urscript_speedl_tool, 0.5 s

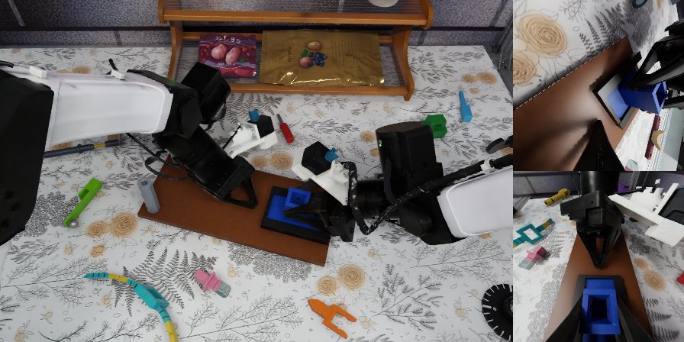R 67 544 335, -85 48 23, 27 0 96, 34. L -4 566 353, 60 78 -18, 51 -54 -67, 0. Camera 590, 1 81 59, 100 -1 0

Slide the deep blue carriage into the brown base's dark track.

speedl(in_tool([0.006, -0.002, -0.003, 0.01, 0.02, -0.02]), a=5) # right
rq_move(132) # right
speedl(in_tool([0.013, 0.035, -0.070, 0.00, -0.01, -0.04]), a=5) # left
rq_move(255) # left
